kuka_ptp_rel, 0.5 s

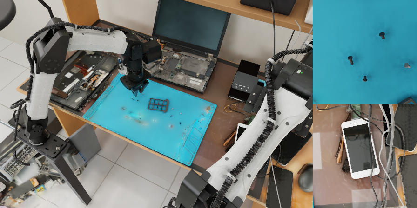R joints -13 77 98 -84 -6 -10, 277 -357 305, 46 0 -89, -2 -100 -1, 94. L joints -31 118 93 -64 1 -101, 336 103 61, 1 -2 -100, 93 -36 1, 23. Camera -178 -288 809, 53 31 -79, 51 -86 0

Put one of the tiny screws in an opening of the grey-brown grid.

L: PTP_REL {A1 0.41, A2 1.74, A3 -4.13, A4 5.39, A5 0.23, A6 1.01}
L: GRIP(22.6)
